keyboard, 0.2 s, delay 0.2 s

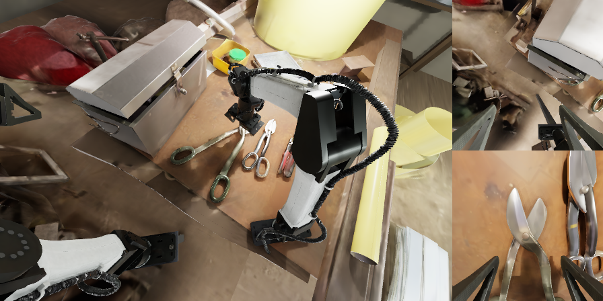R 119 508 375, 11 99 12, 76 -1 -65, 93. L -402 270 195, -4 89 46, 99 -1 11, 94. Camera 574, 9 89 46, 100 -10 0

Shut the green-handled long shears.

R> a9 s4 e1
